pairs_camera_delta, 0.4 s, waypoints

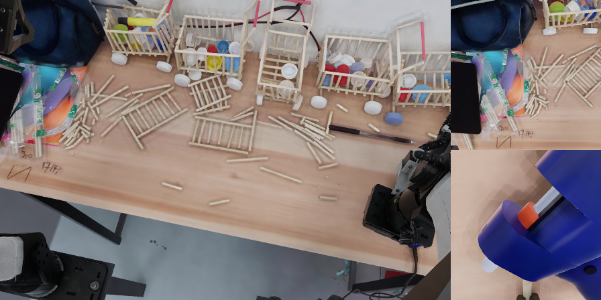R 271 131 668, 1 37 93, 91 38 -15, 3. L -294 -156 480, 8 -7 99, 98 19 -7, 94. Camera 683, 0 -37 -93

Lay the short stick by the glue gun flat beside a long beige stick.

R: position x=-9 y=-20 z=-47 rotation rx=+0.1 ry=-0.7 rz=-0.1 grip=-3
